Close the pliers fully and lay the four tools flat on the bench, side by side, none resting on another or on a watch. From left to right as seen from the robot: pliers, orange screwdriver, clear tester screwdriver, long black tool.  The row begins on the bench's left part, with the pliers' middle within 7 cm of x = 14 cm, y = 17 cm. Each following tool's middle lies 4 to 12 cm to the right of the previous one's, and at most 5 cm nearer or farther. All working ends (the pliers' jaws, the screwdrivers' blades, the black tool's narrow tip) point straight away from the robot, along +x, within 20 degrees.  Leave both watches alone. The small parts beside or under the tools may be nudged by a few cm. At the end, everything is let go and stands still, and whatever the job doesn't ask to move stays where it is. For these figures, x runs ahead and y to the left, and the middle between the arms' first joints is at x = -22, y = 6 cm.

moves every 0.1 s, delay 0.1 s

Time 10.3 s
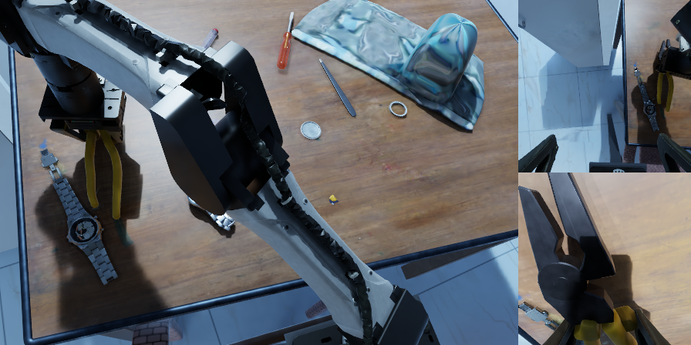C563 R454627326502600497600498504052 L412561286487590542596500530093

R501487505503501502490
R501487505503501502490
R502487505
R502486505
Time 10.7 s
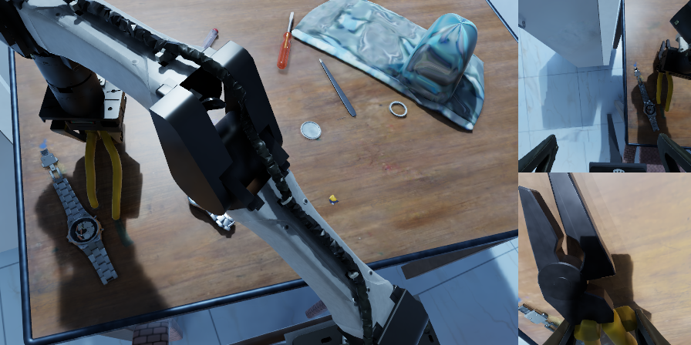C563 R454627326502600497600498503052 L412561286487590542596500530093

R501486505
R500488504
R500493502
R500498501
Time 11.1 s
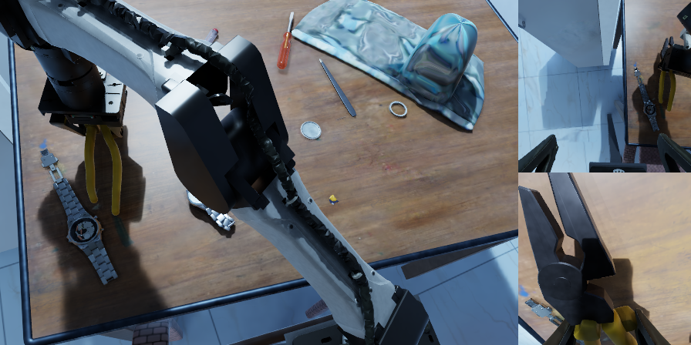C563 R454624327501600499600499503052 L412561286487590542596500530093

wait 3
R496506502501500501490
R492512505502500502490
R494517503501500501490
R498520500
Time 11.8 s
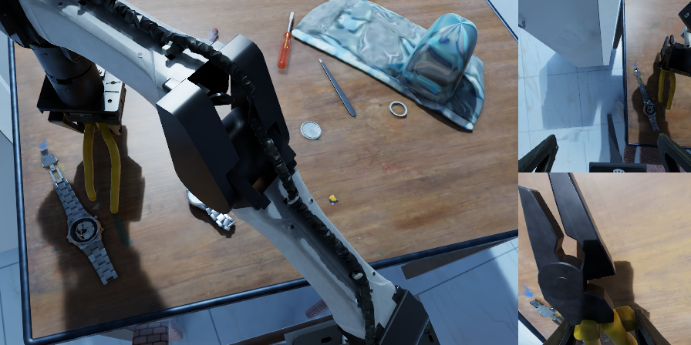C563 R453624328499600501600501502052 L412561286487590542596500530093

R501521498498500499490
R502517497498500499490
R499509499
R500509498499500500490
